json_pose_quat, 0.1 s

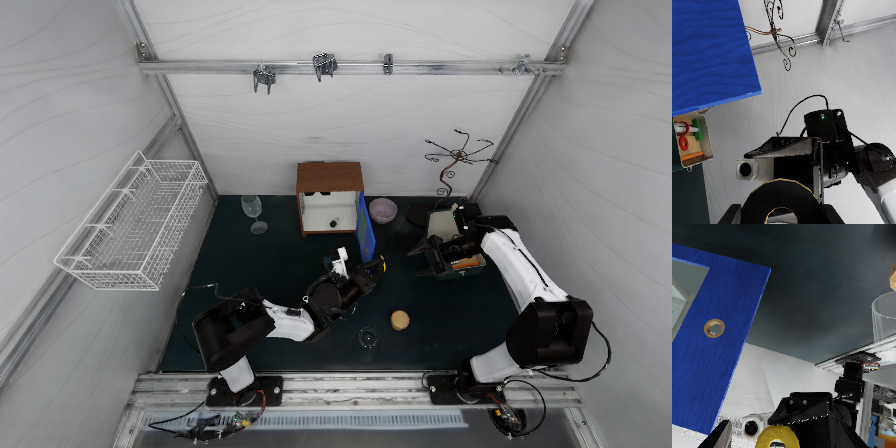R 282 -170 214, 6 73 -68, -95 -16 -26, 59. L 263 -61 237, 65 -74 19, -28 0 96, 43. Camera -130 65 883, 64 -1 -77, -1 -100 1
{"right": {"position": [0.282, -0.170, 0.214], "rotation": [0.341, -0.731, 0.551, 0.214], "gripper": 0.059}, "left": {"position": [0.263, -0.061, 0.237], "rotation": [0.689, 0.617, 0.158, 0.347], "gripper": 0.043}}

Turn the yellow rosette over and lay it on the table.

{"right": {"position": [0.272, -0.135, 0.257], "rotation": [0.447, -0.676, 0.456, 0.368], "gripper": 0.060}, "left": {"rotation": [0.689, 0.616, 0.158, 0.347], "gripper": 0.033}}
